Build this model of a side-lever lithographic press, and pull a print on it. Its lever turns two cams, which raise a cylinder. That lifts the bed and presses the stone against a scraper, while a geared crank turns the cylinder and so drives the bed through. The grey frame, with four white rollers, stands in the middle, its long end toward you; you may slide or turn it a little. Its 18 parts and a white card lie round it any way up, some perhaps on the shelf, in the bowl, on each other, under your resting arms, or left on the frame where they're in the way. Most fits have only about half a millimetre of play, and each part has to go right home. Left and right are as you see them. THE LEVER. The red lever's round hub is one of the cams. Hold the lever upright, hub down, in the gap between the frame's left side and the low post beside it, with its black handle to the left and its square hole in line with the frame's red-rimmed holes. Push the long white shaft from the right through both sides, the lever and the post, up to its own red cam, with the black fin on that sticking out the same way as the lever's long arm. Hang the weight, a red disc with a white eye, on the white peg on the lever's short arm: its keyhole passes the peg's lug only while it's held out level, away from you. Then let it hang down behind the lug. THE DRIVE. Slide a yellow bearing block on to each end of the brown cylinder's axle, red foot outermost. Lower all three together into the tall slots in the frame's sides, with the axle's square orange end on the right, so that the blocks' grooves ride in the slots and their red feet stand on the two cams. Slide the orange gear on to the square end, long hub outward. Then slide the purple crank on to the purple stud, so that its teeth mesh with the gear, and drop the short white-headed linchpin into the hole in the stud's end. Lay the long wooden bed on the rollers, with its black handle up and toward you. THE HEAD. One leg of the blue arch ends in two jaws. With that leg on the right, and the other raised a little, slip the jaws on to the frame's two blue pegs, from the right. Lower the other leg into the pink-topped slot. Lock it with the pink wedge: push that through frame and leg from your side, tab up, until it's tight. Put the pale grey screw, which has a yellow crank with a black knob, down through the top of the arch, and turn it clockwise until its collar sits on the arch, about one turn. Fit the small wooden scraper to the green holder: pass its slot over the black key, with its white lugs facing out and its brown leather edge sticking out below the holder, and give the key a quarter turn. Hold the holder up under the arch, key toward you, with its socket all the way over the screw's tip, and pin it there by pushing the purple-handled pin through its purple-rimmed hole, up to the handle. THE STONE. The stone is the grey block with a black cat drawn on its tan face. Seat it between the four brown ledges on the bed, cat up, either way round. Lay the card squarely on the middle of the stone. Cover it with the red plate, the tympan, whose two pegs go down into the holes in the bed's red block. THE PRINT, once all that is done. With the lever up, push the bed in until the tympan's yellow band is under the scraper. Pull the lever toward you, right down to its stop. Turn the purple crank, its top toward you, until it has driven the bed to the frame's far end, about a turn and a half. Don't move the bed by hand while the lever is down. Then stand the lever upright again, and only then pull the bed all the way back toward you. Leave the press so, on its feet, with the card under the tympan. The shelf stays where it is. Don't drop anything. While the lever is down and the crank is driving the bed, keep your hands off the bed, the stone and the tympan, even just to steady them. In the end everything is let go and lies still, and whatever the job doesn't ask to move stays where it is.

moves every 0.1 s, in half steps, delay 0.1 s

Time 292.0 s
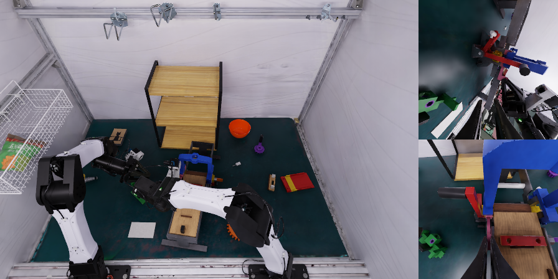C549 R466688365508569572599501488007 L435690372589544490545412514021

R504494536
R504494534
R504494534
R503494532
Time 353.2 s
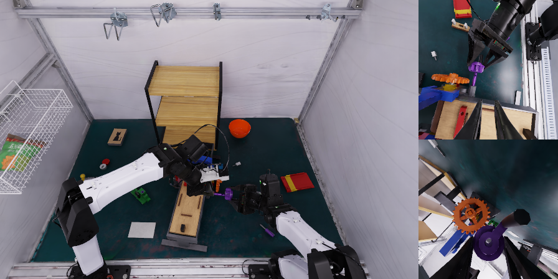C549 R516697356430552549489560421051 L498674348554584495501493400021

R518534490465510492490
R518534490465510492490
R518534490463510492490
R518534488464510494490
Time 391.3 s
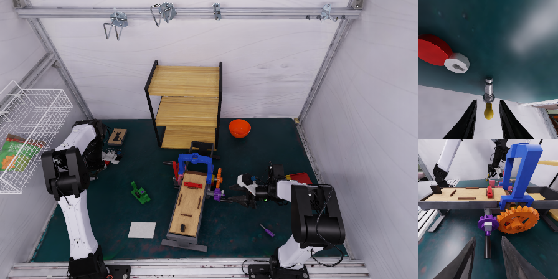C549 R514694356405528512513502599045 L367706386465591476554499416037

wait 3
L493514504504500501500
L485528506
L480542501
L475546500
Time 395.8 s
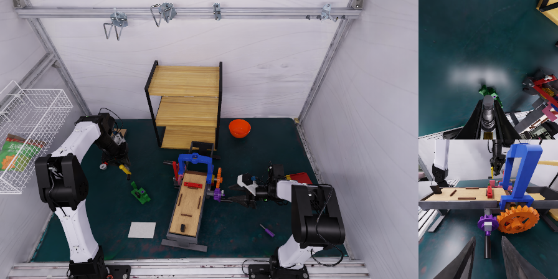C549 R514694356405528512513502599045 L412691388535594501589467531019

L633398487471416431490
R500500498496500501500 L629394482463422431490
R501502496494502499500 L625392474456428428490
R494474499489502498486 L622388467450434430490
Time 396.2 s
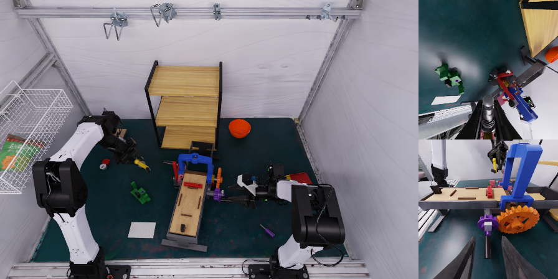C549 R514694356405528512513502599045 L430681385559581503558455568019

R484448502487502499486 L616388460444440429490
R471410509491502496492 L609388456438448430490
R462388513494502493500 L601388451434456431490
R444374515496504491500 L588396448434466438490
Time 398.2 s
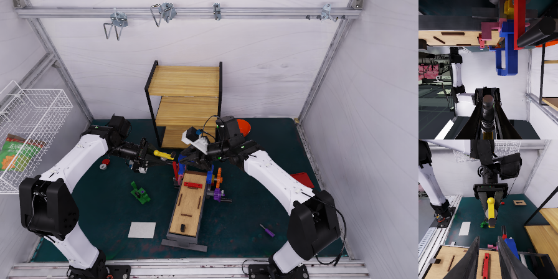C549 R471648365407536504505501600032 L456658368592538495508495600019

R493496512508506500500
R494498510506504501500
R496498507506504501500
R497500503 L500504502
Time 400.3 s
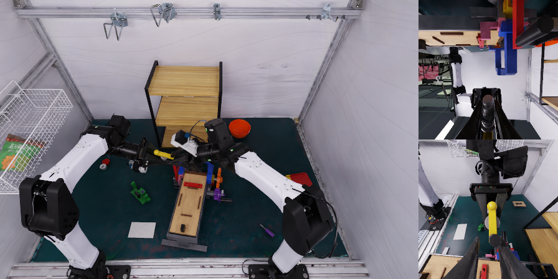C549 R463651366407537507506497600032 L456658368592538495508494600019

R495486512
R496488509
R497494507
hold
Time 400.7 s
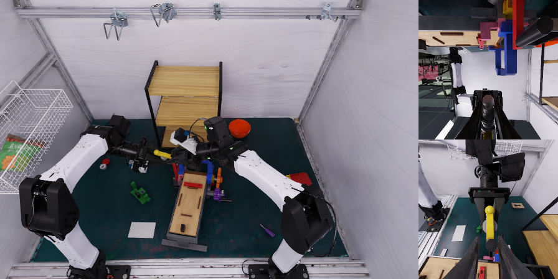C549 R462649367407536507506496600032 L456658368592538495508494600019

hold
hold
hold
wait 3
R500500500500500500468
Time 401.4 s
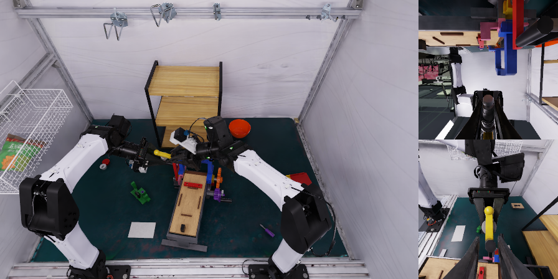C549 R462649367407536507506496600032 L456658368592538495508494600019

R500500500500500500468
R500500500500500500487
R500500500500500500487
R500500498500500500487
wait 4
L500500500500500500514
L500500500500500500513
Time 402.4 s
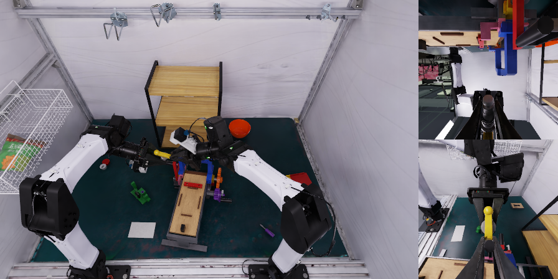C549 R462649368407536508507495600014 L457658368592538495508494600020

L500500500500500500511
hold
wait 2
L476490493498502500500
L453482484496504501500
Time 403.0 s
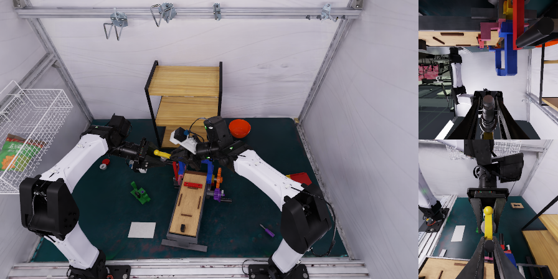C549 R462649368407536508507496600014 L456658367592538494508495600031

R502506501498502499490 L444474497500502500500
R505510505495506495490 L442470508504498499500
R518500514487528489490 L466476502
R531490519479546480490 L485482495
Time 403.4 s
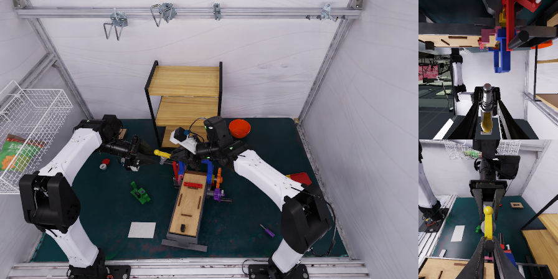C549 R463650369408538510510497599014 L448656370592539496506495600031

R548474519476564477490 L496486491
R559450517478574476490 L497488495
R577442515480588476490 L497488497
R590450516477598473490 L498488499
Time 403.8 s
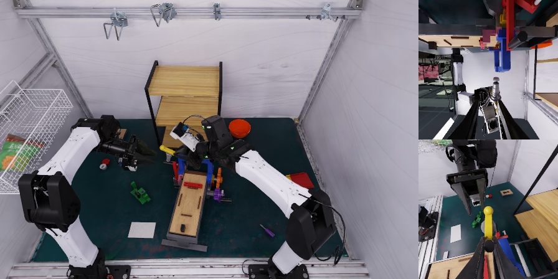C549 R468646371420550533540504591014 L448655369592539495507495600031

R596474514473602472490 L498490500
R600490513473604472490 L498494500
R592510513475598473490
R583524513478590475490
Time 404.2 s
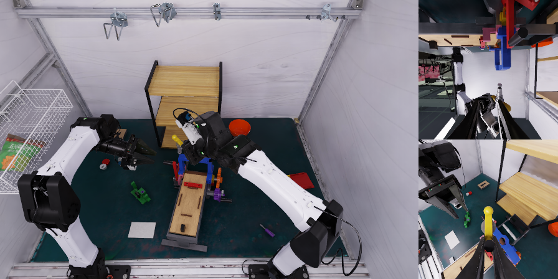C549 R477639372446562557576507565014 L447654368592539495508494600031

R561542516482572477490
R546550514485556481490
R533546509490534486490
R522532505496518493490
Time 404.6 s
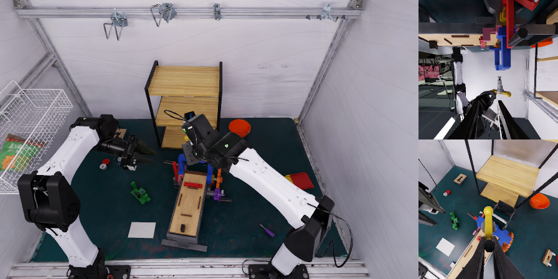C549 R482645373469571563591504541014 L447654368592539495508495600031

R515518505501508496490
R513514503501506496490
R511502504503504497490
R509494504504504499490
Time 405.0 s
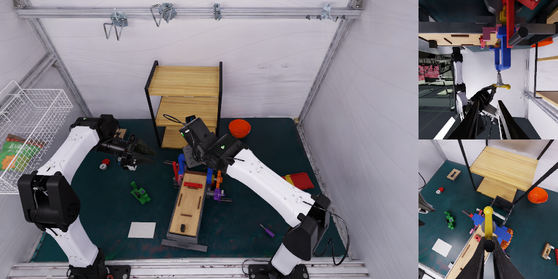C549 R483648373471573562592503539014 L447654368592538495508495600031

R509494504504504499490
R509494504504504499490
R509494504
R507496503
R506496501
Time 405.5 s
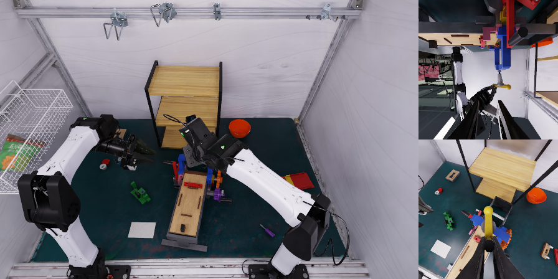C549 R483648373472572563592502538014 L447654368592538495508495600031

R506496499
R504494499
R502494500
hold
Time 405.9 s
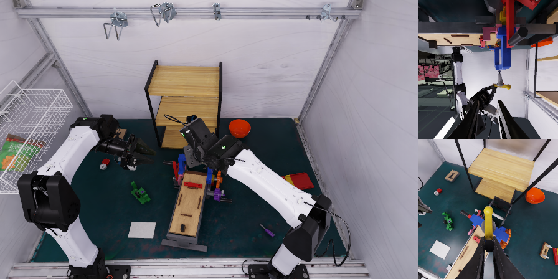C549 R484647373473572564593502538014 L447654368592538495508495600031

hold
hold
R500502502506500501490
R501506504510500500490
R501506504508500500490
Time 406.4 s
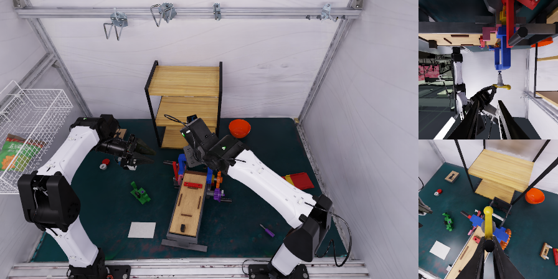C549 R484648373473571565593501537014 L447654368592538495508494600031

R497500505506498501490
R495494503
R496498501
hold
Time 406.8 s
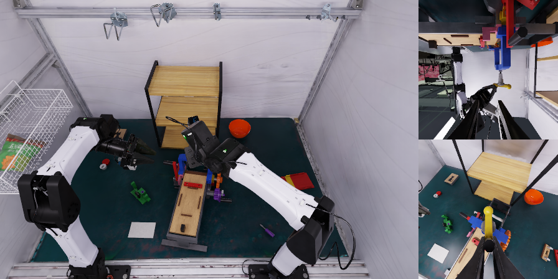C549 R484648374472569567593502536014 L447654368592538495508494600031

hold
hold
hold
hold
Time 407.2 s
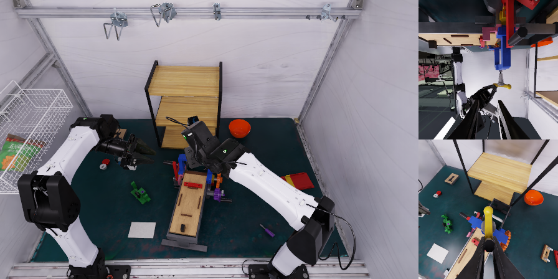C549 R484648374472569567593501537014 L447654368592538495508494600031

hold
R498504500
R496508501502500501490
R496516501
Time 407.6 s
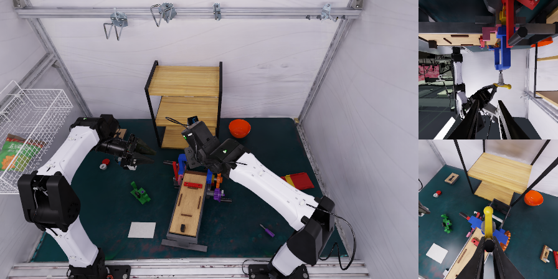C549 R484649374472569567593501538014 L447654368592538495508494600031

R496518501
R497516503
R495514503502500501490
R496516501502500500490
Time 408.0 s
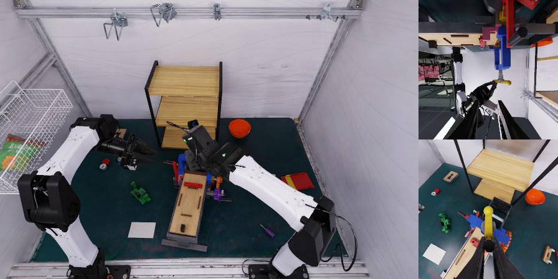C549 R484653374472569567593500538014 L447654368592538495508494600031

R498520499
R498514499
R498504500
R497494503
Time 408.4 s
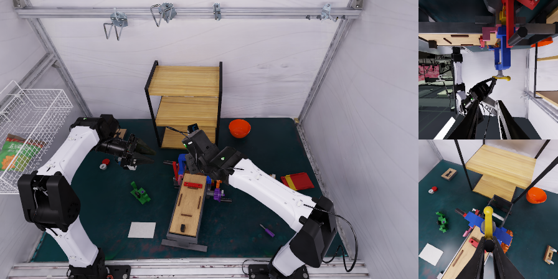C549 R484656374473569567592499538014 L447654369592538495508494600031

R499494502
R498496500
R498496500
hold
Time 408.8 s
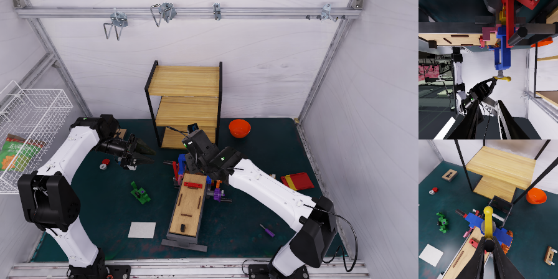C549 R484655374473568568592499538014 L447654369592538495508494600031

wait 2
R498504500
R497508503
R499514502
R500520500
R502524500
R502524500
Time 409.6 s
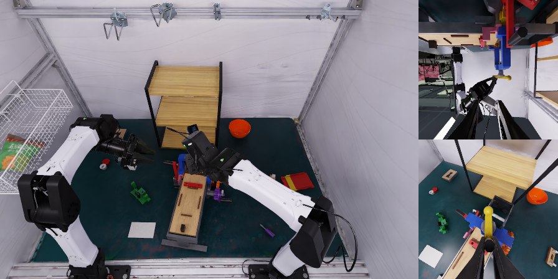C549 R484657374473568568592500538014 L447654369592538495508494600031

R502518500
R500516500
R500516500
R500516500
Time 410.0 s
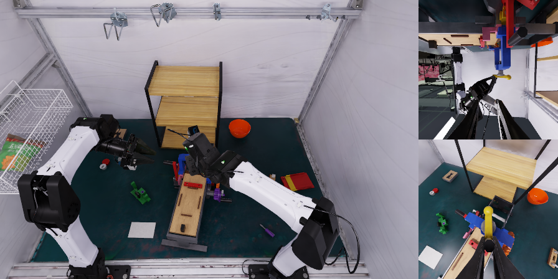C549 R484657374472567569593500538014 L447654369592538495508494600031

R500516500
R500516500
R500516500
R500516500
R500516500
R500516500
R500514500495500495490
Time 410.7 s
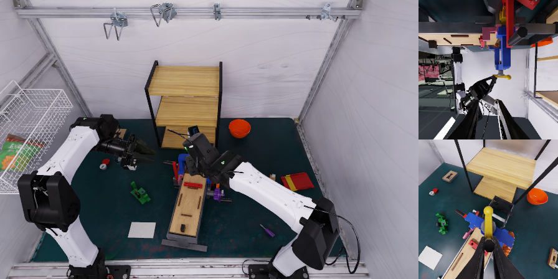C549 R484657374472567569593500538014 L447654369592538495508494600031

R500514500495500495490
R500514500497500495490
R500514500
R500514500
R502514500
R502512500
R500512500
R502514500
R502512500
R502512501492500494490
R503510503489498488490
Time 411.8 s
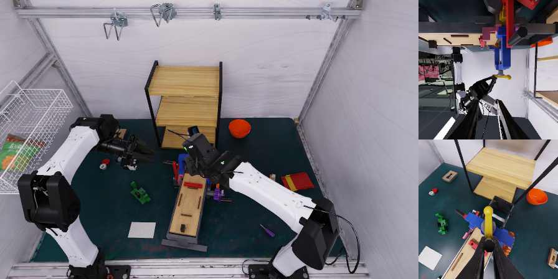C549 R484657374472567569593499538014 L447654369592538495508494600031

R503508505492500492490
R504506507497500497490
R507508503501500498490
R508510500
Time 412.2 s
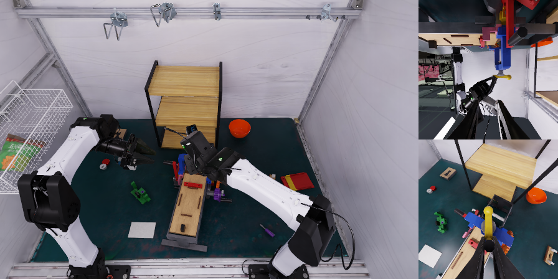C549 R484657374474569567593498538014 L447654369592538495508494600031

R509512496501498494490
R508512490500498492490
R504512491498498492490
R502512491496500493490
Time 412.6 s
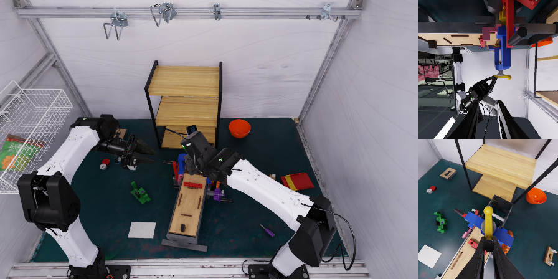C549 R484657374474569568592497538014 L447654369592538495508494600031

R501512496495500495490
R500510500493500497490
R501508504494500499490
R501508506
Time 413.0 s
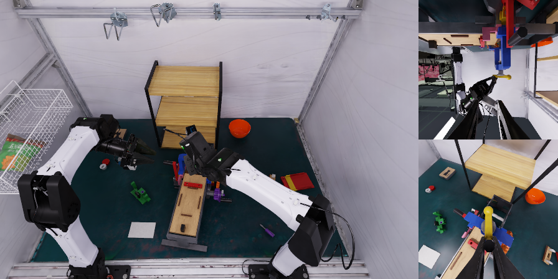C549 R484657374475569568593496538014 L447654369592538495508494600031

R500506502498498500490
R502506500
R502512500
R502520500
R502520500
R502518500
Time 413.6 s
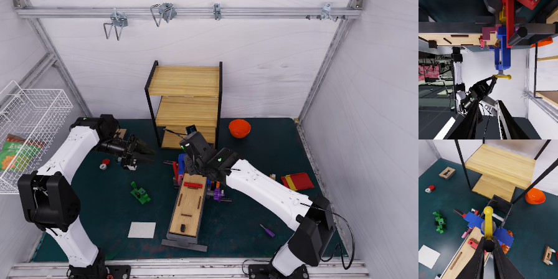C549 R484657374475569568593497538014 L447654369592538495508494600031

R502518500
R502518500
R502518500
R502518500
R502518500
R502518500
R502518500
R502518500
R502518500
R502518500
R502518500
R506500499497500497490
R510484500496500493490
R508482500497500495490
R507480503500500498490
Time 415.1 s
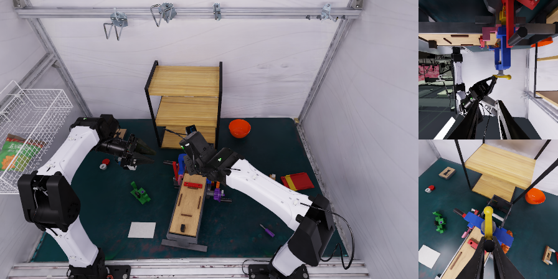C549 R483657374476570567592495538014 L447654369592538495508494600031

R507480503
R505480503
R505482503
R505486503
R505490503
R506494501
R507494503
R507494503
R506494501
R506494501
R506494501
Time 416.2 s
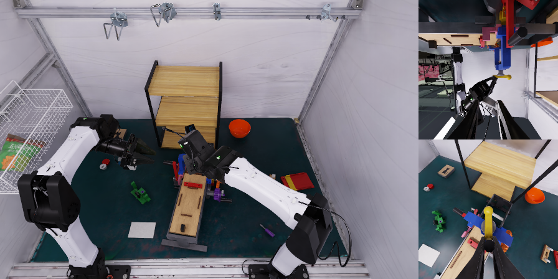C549 R483657374476570567592495538014 L447654369592538495508494600031

R506494501
R504494501
R504494501
R504494501
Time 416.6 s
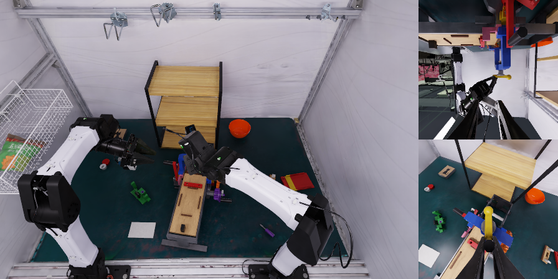C549 R484657374476570567592495538014 L447654369592538495508494600031

R504494501
R504494501
R504494501
R504494501
R504494501
R502496500
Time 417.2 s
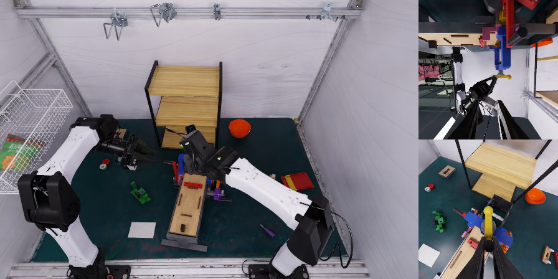C549 R484657374475570567592496538014 L447654369592538495508494600031

R501498498504500499490
hold
R500496500
R500494500
R500494500
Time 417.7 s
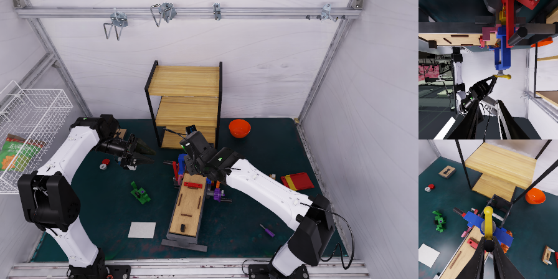C549 R484657374475570567592495539014 L447654369592538495508494600031

R500494500
R500496500
R502496500
R502496500
R502496500
R502494500
R502496500
R500496500
R500496500
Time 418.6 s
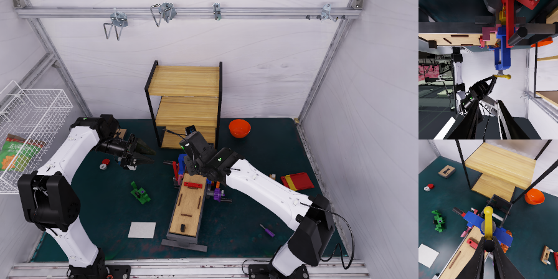C549 R484657374476569568592495539014 L447654369592538495508494600031

R500498502
R501500504500502502490
R503504503
R502510501
R502508501
R502508501
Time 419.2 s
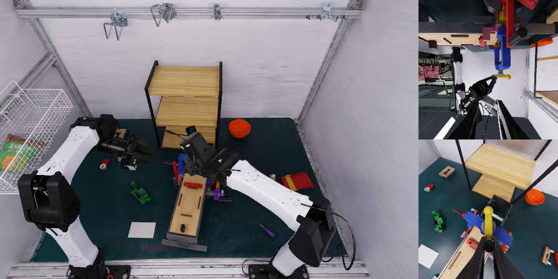C549 R484657374475568568592495538014 L447654369592538495508494600031

R503508503
R503508503
R502508501
R502508501
R502508501
R502508501
R502508501
R502508501
R502508501
R502508501
R502508501
R502506501
R504504501
R504502501
R505502503498502499490
R505502505
R505502503
R505502503
R505502503
R505502503
R505502503
R505502503
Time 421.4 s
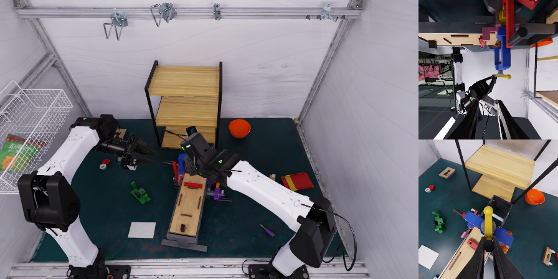C549 R484657374475568569592496538014 L447654369592538495508494600031

R505502503
R505502503
R505502503
R505502503
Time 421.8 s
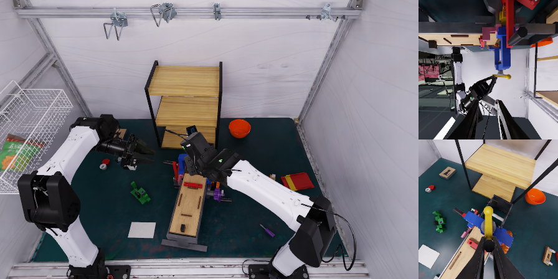C549 R484657374475569568592496538014 L447654369592538495508494600031

R505502503
R505502503
R504502501
R504502501
R504502501
R504498501
R505494503499502496490
R505494503
R504494501
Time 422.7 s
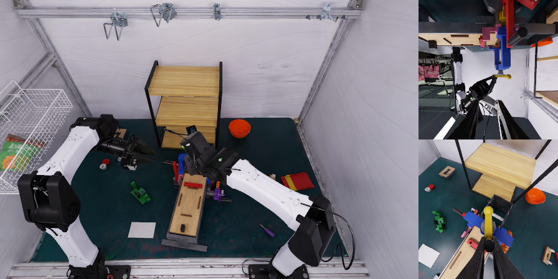C549 R484657374476570567592495538014 L447654369592538495508494600031

R506494501
R506496501
R506494501
R506494501
R506496501
R504496501
R504496501
R504496501
R504496501
R504496501
R504496501
R504496501
R504496501
R506498501502502501490
R508498500
R508498500
R508498500
R508498500
R508498500
R508498500
R508498500
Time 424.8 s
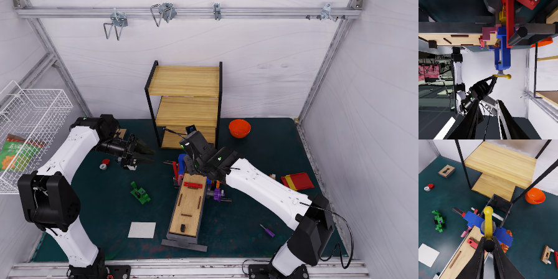C549 R484657374475570567592496538014 L447654369592538495508494600031

R508498500
R508498500
R508498500
R508498500
R508498500
R508498500
R508498500
R504498501
R500500500498500500490
R500498500500500500532
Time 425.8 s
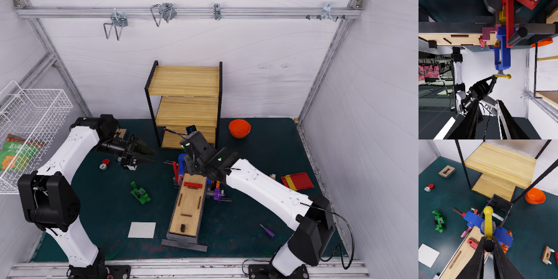C549 R484657374475570567592496538014 L447654369592538495508494600031

R500498500500500500532
R493498497499498502524
R457494482496486511500
R455494482496484511500
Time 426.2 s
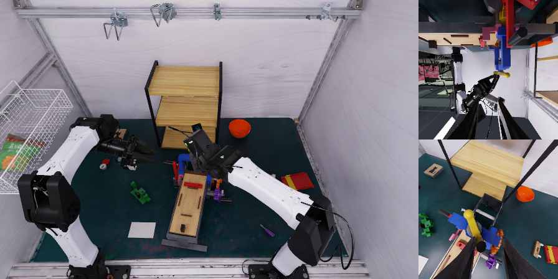C549 R490658377484570570594490531045 L447654369592538495508494600031

R457496482496486511500
R461494485496486511500
R462494486496488511500
R467494489498488511500
R472494494498492511500
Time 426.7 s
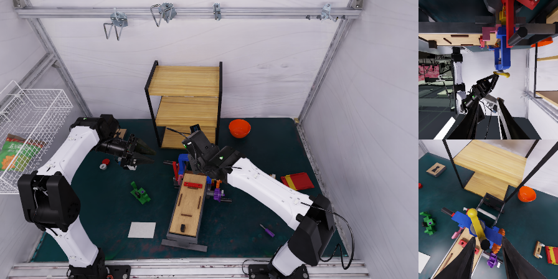C549 R488657375481570569594491534045 L447654369592538495508494600031

R481496498498494509500
R486496501499496506500
R490496502
R495498503
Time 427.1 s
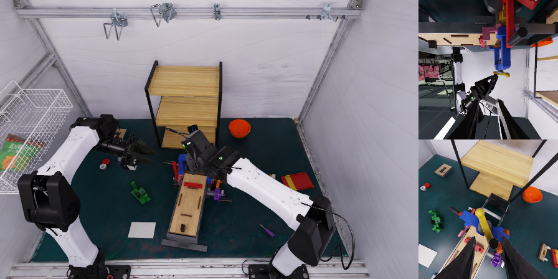C549 R485657374477570567593495537045 L447654369592538495508494600031

R499500504
hold
hold
hold
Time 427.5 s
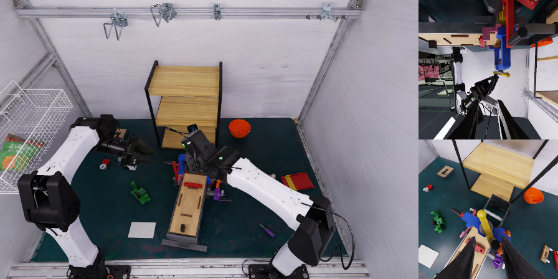C549 R485657374476570567593496537045 L447654369592538495508494600031

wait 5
R509488479500502498500
R518476457497502495500
R521460448499502496500
R520444446502500501500
R524450461
R525468476
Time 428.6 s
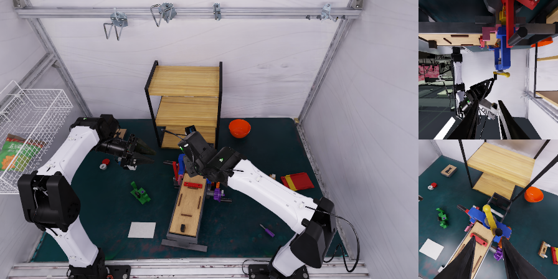C549 R485651368474569567592497539045 L447654369592538495508494600031

R521486485
R518496488
R516494488
R516494488
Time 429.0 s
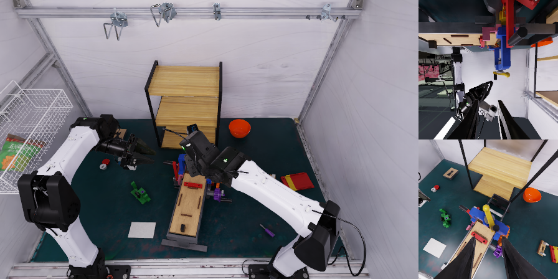C549 R485650368475570567592496538045 L447654369592538495508494600031

R514492490
R511492493
R507496496
hold
